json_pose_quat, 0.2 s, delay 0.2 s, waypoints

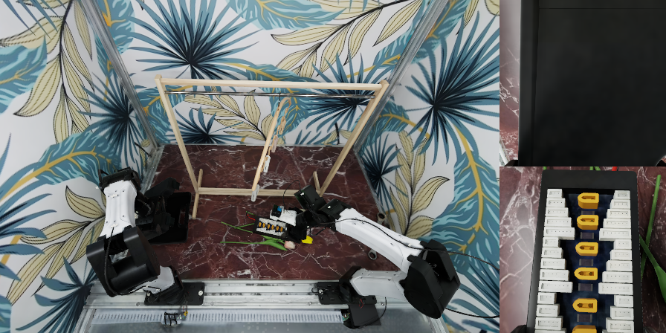R 196 -88 116, 7 53 -85, 97 -23 -6, 68. L 212 370 153, -2 -21 -98, 100 8 -4, 77. Camera -106 59 879, 62 -2 -78, -1 -100 2
{"right": {"position": [0.196, -0.088, 0.116], "rotation": [0.194, -0.759, -0.590, -0.196], "gripper": 0.068}, "left": {"position": [0.212, 0.370, 0.153], "rotation": [0.064, 0.674, 0.731, -0.086], "gripper": 0.077}}

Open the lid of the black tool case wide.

{"right": {"position": [0.189, -0.046, 0.121], "rotation": [0.206, -0.694, -0.658, -0.208], "gripper": 0.058}, "left": {"position": [0.218, 0.383, 0.172], "rotation": [0.164, 0.655, 0.720, -0.161], "gripper": 0.067}}
